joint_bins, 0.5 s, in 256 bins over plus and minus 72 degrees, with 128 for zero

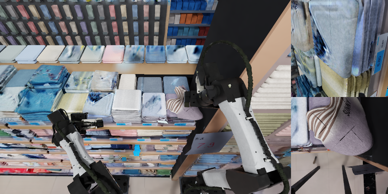R joints 15 78 99 -83 8 14, 281 -179 551, 48 -2 -88, -2 -100 1, 93. L joints 43 60 42 -30 34 120, 273 356 416, 79 -3 -61, -61 0 -79, 37. Camera -122 37 1072, 63 2 -77, 3 -100 0

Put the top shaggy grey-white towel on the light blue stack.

128 128 128 128 128 128 255 128 128 128 128 128 128 104
